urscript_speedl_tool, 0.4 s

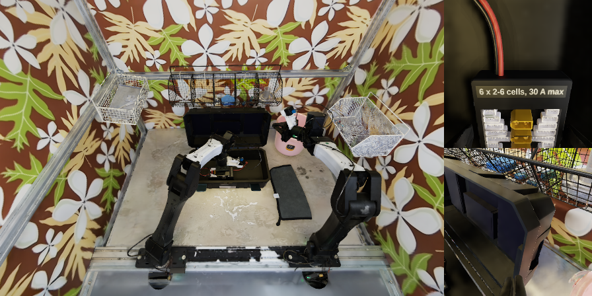R 242 614 618, -66 31 68, 72 1 69, 0. L -6 846 513, 9 100 -2, 2 -2 -100, 79. Camera 874, -1 78 62, 100 2 0

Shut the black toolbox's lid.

speedl(in_tool([0.000, 0.000, 0.000, 0.00, 0.00, 0.00]), a=5) # right
rq_move(255) # right
speedl(in_tool([-0.010, 0.002, -0.167, 0.04, 0.35, -0.10]), a=5) # left
rq_move(34) # left
